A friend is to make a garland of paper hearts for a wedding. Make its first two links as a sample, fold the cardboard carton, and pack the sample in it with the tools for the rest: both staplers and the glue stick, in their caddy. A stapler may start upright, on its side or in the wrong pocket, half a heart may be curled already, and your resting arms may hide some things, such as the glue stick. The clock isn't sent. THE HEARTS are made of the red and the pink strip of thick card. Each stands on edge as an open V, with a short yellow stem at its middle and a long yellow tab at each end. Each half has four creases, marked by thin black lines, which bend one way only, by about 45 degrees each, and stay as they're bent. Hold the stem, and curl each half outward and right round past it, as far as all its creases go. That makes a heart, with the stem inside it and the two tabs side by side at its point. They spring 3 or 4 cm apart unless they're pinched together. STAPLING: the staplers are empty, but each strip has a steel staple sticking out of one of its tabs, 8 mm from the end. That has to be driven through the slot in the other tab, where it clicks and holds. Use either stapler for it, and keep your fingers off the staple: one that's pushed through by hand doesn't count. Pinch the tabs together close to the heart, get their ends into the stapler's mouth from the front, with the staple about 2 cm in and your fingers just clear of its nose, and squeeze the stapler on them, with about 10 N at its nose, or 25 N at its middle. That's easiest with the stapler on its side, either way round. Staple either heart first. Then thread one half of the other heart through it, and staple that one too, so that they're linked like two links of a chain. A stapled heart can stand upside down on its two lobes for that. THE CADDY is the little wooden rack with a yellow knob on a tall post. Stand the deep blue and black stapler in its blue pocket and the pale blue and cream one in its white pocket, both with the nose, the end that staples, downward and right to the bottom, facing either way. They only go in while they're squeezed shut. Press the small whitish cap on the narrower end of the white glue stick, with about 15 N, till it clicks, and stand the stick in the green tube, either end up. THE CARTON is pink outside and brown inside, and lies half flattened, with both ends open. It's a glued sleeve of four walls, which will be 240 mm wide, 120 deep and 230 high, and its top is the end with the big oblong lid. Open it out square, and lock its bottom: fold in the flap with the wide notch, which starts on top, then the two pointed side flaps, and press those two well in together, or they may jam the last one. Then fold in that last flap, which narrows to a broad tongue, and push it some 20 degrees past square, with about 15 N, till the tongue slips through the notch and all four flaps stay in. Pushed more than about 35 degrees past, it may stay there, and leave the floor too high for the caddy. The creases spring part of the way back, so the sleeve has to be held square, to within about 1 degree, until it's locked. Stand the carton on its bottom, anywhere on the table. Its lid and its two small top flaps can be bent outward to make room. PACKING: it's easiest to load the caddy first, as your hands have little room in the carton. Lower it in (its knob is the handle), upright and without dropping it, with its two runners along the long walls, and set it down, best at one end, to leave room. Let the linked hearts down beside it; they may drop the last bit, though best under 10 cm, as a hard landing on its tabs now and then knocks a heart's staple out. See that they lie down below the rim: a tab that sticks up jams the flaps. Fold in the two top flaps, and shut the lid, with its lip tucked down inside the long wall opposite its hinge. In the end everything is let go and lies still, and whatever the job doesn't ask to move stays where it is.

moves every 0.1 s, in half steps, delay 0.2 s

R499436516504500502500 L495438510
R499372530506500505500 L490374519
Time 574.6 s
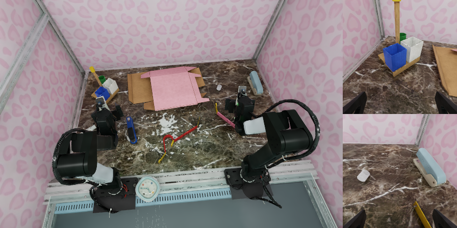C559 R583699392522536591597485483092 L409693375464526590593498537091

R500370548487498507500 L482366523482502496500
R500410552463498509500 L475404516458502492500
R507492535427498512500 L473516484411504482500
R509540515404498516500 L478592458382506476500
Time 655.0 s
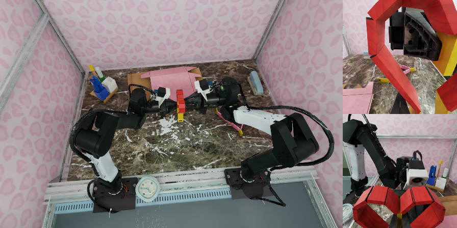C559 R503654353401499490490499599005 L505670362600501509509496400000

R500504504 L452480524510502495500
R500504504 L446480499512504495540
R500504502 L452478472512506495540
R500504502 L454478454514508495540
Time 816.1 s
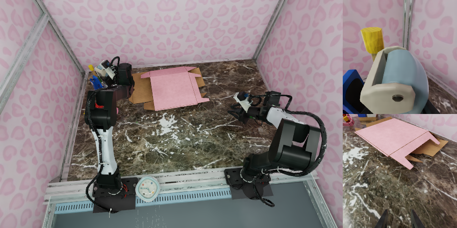C559 R566694371428549549556499583031 L399684421416516551552496586049

L502564498488504499490
L502564498488504501490
L502564498488504501490
L504564500486504499490
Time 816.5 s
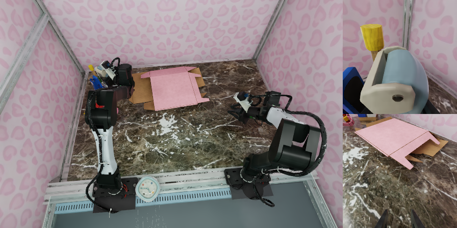C559 R566694371428549549556499583031 L399684422416516552552496586049

L504564500486504499490
L504564500486504499490
L504564500486504499490
L502564500486504499490
L502564500486504499490
L504558500488504499490
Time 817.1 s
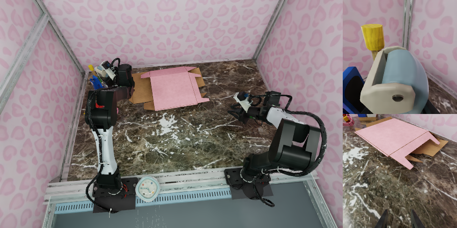C559 R566694371428549549556499583031 L399685421416515552552496586049

L504546498490504499490
L504542500492504499490
L502540500492504499490
L502540500492504499490
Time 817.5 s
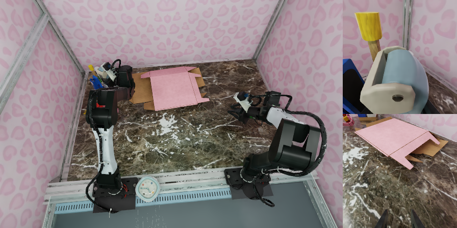C559 R566694371428549549556499583031 L399687421416516551552497586049

L502540500492504499490
L504540500492504499490
L504542498490504499490
L504542498490504499490
L502542498490504499490
L502542498490504499490
L502540500490504499490
L504540500492504499490
L504540500492504499490
L502540500492504499490
L502540500492504499490
L502542500492504499490
L504542500492504499490
L504542500492504499490
L504542500490504499490
L502542500490504499490
